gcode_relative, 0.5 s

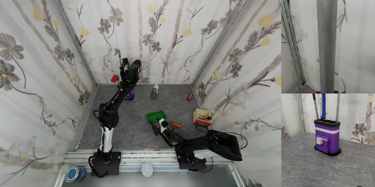R 204 -39 191, 83 55 3, 56 -83 0, 54. L 568 213 384, 81 59 -6, 58 -81 -6, 11. Camera -112 73 897, 63 -2 -78, -1 -100 1

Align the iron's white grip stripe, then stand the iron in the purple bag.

T1 G91 G1 X0.0 Y0.0 Z0.0 A0.0 B0.0 C0.0 S54.4
T2 G91 G1 X-7.0 Y4.0 Z-39.6 A-0.3 B-1.5 C0.9 S0.0
